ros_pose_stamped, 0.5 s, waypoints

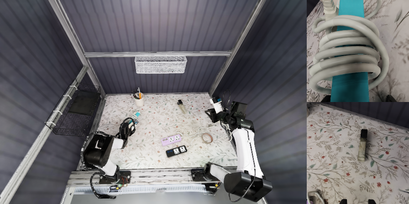R 327 -319 287, 74 33 -58, 41 -91 0, 22. L 373 241 40, 84 -8 -53, -43 -69 -59, 55. Camera -86 49 912, 63 -1 -78, -2 -100 -1
right_pose: {position: {x: 0.3268, y: -0.3187, z: 0.2871}, orientation: {x: -0.870, y: -0.185, z: -0.447, w: 0.097}}
right_gripper: {position: 0.0219}
left_pose: {position: {x: 0.3730, y: 0.2408, z: 0.0402}, orientation: {x: -0.796, y: 0.363, z: -0.457, w: 0.160}}
left_gripper: {position: 0.0550}

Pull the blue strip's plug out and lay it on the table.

right_pose: {position: {x: 0.3269, y: -0.3187, z: 0.2874}, orientation: {x: -0.870, y: -0.185, z: -0.447, w: 0.097}}
right_gripper: {position: 0.0220}
left_pose: {position: {x: 0.3793, y: 0.2447, z: 0.0410}, orientation: {x: -0.801, y: 0.359, z: -0.448, w: 0.172}}
left_gripper: {position: 0.0000}
